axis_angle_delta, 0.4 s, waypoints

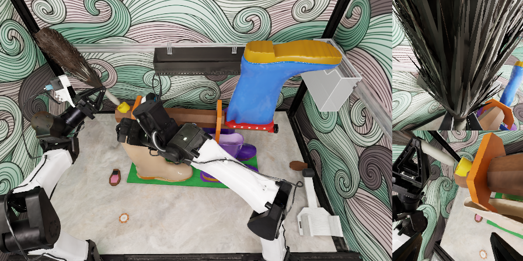R 302 140 376, 56 68 -47, 31 -71 -64, 86. L 431 251 431, 67 -67 33, -74 -57 35, 14. Camera -127 -56 888, 64 1 -77, 0 -100 -1

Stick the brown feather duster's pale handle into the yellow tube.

right position: 0.0 0.0 0.0; gripper: 8.7
left position: 0.0 -0.5 -0.6; rotation: 0.80 0.28 -0.53 0.3; gripper: 1.1
